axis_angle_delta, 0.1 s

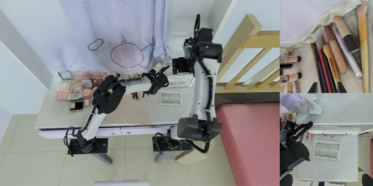R 278 -269 302, 48 1 -88, 2 -100 0, 94. L 363 -65 61, 66 33 -67, -20 -79 -59, 26. Camera -176 -39 835, 52 -3 -85, -3 -100 1

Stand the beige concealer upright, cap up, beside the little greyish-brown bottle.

right position: 0.0 0.0 0.0
left position: 0.8 -2.2 1.0; rotation: -0.73 -0.54 0.41 19.4; gripper: 2.5
